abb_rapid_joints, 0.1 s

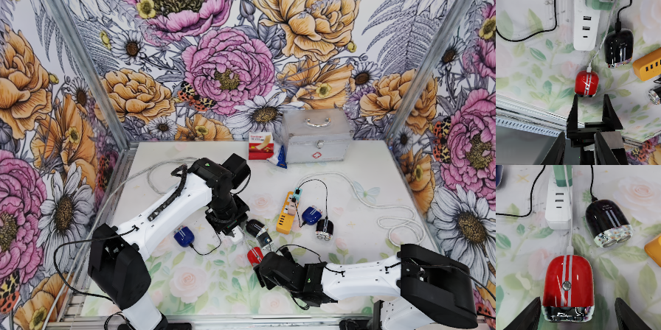R joints 69 88 35 4 26 27, 196 -6 47, 62 37 -69, 53 -85 2, 72. L joints -37 97 90 -78 14 -74, 232 80 175, -7 -24 -97, 60 -79 15, 29. Camera -130 51 881, 65 -1 -76, -2 -100 0
T_ROB_R: MoveAbsJ [69.4,88.4,34.6,3.5,26.2,27.2], vmax, fine, tool0;
T_ROB_R: g_MoveTo 72.1;
T_ROB_L: MoveAbsJ [-37.2,96.8,89.8,-77.9,13.7,-74.0], vmax, fine, tool0;
T_ROB_L: g_MoveTo 28.8;

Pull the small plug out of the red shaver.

T_ROB_R: MoveAbsJ [68.8,94.8,34.8,13.2,25.6,26.9], vmax, fine, tool0;
T_ROB_R: g_MoveTo 72.3;
T_ROB_L: g_MoveTo 27.6;
